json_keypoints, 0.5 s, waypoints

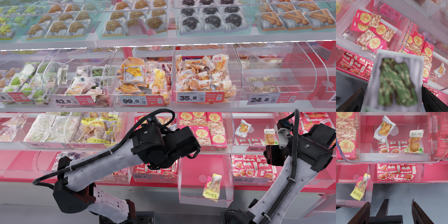R 161 -313 162, 64 -3 -77, -4 -100 0, 55. L 187 70 219, 80 -2 -61, 27 -88 39, 78. Camera -240 34 750, 74 5 -67, 2 -100 -6
{"right": {"points": [85.1, -309.6, 254.8, 163.0, -275.3, 162.1, 159.9, -350.6, 162.2]}, "left": {"points": [91.1, 72.9, 291.8, 200.0, 27.0, 238.4, 173.1, 113.5, 199.9]}}

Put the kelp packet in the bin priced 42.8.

{"right": {"points": [85.1, -309.7, 254.8, 163.0, -275.4, 162.1, 159.8, -350.6, 162.3]}, "left": {"points": [141.4, 223.2, 418.8, 265.2, 202.3, 388.3, 223.2, 261.8, 326.7]}}
